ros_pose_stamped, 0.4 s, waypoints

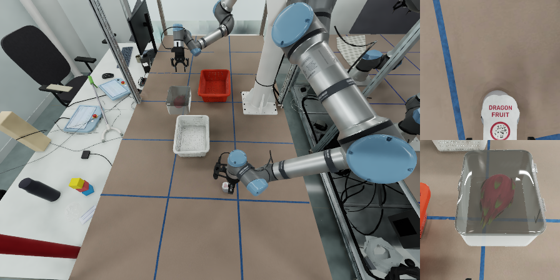R 633 -169 178, 1 49 -87, 100 -2 0, 70. L 248 747 71, 0 0 -100, -20 -98 0, 60. Camera 337 1120 1022, 3 -58 -81, -100 -3 -2
right_pose: {position: {x: 0.6333, y: -0.1691, z: 0.1776}, orientation: {x: -0.689, y: -0.678, z: -0.182, w: 0.179}}
right_gripper: {position: 0.0695}
left_pose: {position: {x: 0.2483, y: 0.7467, z: 0.0708}, orientation: {x: 0.995, y: -0.100, z: 0.001, w: 0.001}}
left_gripper: {position: 0.0605}

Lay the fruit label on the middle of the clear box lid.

right_gripper: {position: 0.0696}
left_pose: {position: {x: 0.2486, y: 0.7455, z: 0.0532}, orientation: {x: 0.995, y: -0.100, z: 0.001, w: 0.001}}
left_gripper: {position: 0.0598}
